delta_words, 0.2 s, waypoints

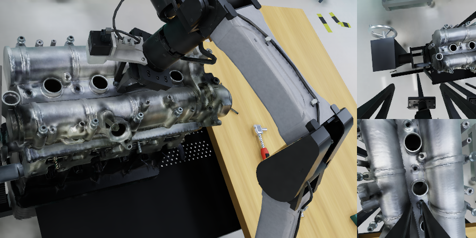R 110 537 417, -36 93 -4, -24 -5 97, 22. L -124 433 247, -9 90 43, 97 -2 24, 92. Camera 740, 32 78 53, 93 -38 0

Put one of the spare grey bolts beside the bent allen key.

R left 2 down 11 away 5 tipaway 1 cw 1 tipright 1 open 1 L right 0
